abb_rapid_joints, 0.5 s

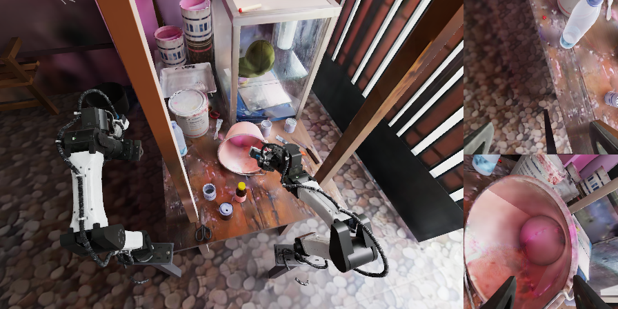R joints 19 72 42 8 -14 -55, 366 -144 207, 78 52 -36, 58 -39 71, 56. L joints 12 78 99 -83 7 12, 281 348 304, 48 -3 -88, -3 -100 1, 94. Camera -172 -15 973, 56 -1 -83, 1 -100 2
T_ROB_R: MoveAbsJ [18.7,71.8,41.7,8.4,-14.1,-55.3], vmax, fine, tool0;
T_ROB_R: g_MoveTo 56.2;
T_ROB_L: MoveAbsJ [12.0,77.7,98.8,-83.2,7.2,11.8], vmax, fine, tool0;
T_ROB_L: g_MoveTo 93.7;

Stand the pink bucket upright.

T_ROB_R: MoveAbsJ [22.3,74.1,48.2,6.3,0.3,-60.5], vmax, fine, tool0;
T_ROB_R: g_MoveTo 55.4;
T_ROB_L: g_MoveTo 93.8;
